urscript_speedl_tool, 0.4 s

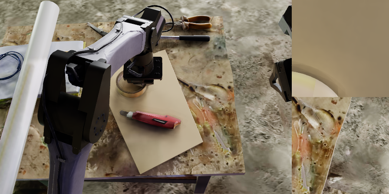R 227 465 308, -14 86 50, 97 1 26, 49. L -58 701 469, -2 99 13, 100 2 -3, 8. Camera 720, -7 86 51, 100 8 0

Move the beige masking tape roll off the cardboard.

speedl(in_tool([0.005, -0.096, 0.090, 0.25, 0.08, -0.35]), a=5) # right
rq_move(120) # right
speedl(in_tool([-0.059, -0.106, -0.036, 0.02, 0.02, -0.16]), a=5) # left
rq_move(255) # left
